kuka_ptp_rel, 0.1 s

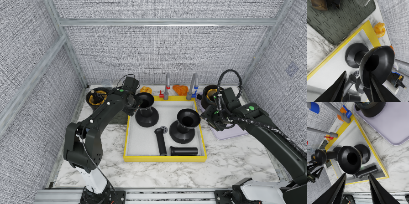R joints 26 72 73 -58 1 62, 289 -169 231, 49 21 -85, -47 -75 -46, 51. L joints -18 99 84 -47 -2 -69, 409 174 168, 46 -11 -88, 67 -60 43, 50. Camera -132 76 862, 64 0 -77, 0 -100 0

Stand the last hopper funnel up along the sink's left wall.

R: PTP_REL {A1 -0.13, A2 0.05, A3 0.06, A4 -0.11, A5 -0.11, A6 -0.16}
R: GRIP(49.9)
L: PTP_REL {A1 -0.15, A2 -1.19, A3 1.45, A4 -3.17, A5 -0.01, A6 0.13}
L: GRIP(50.3)
